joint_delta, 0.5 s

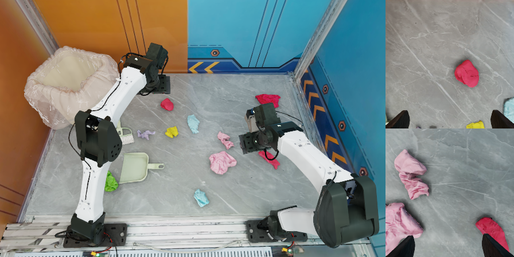R joints 11 77 51 -41 0 0, 293 -245 100, 38 7 -92, 21 -98 1, 71. L joints -23 132 132 -64 -12 -22, 514 124 162, 47 4 -88, 4 -100 -2, 83. Camera -110 1 851, 53 -3 -85, -3 -100 2

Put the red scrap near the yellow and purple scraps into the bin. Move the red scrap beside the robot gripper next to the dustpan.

R307436414510398276501 L482560478557518488499
